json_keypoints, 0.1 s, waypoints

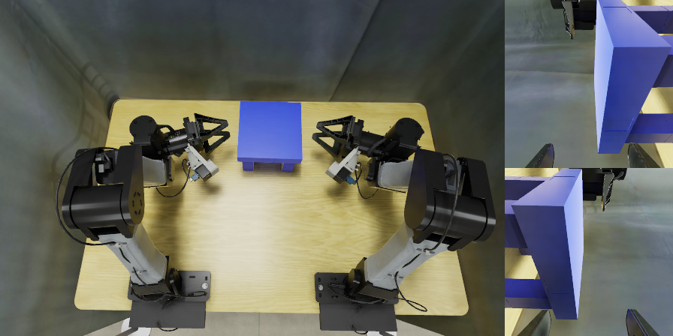R 362 -135 145, 27 96 0, -2 1 100, 60. L 367 100 139, 29 -96 -1, 0 1 -100, 59. Camera 39 25 781, 33 1 -94, 1 -100 0
{"right": {"points": [329.4, -250.2, 145.8, 363.3, -135.2, 105.4, 361.3, -134.4, 185.4]}, "left": {"points": [332.7, 215.0, 140.2, 366.8, 100.2, 99.6, 367.0, 99.7, 179.1]}}

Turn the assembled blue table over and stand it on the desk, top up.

{"right": {"points": [332.7, -255.9, 148.3, 371.6, -142.7, 107.6, 373.2, -142.7, 187.7]}, "left": {"points": [331.3, 221.3, 144.8, 370.0, 108.1, 104.0, 371.8, 108.0, 183.7]}}
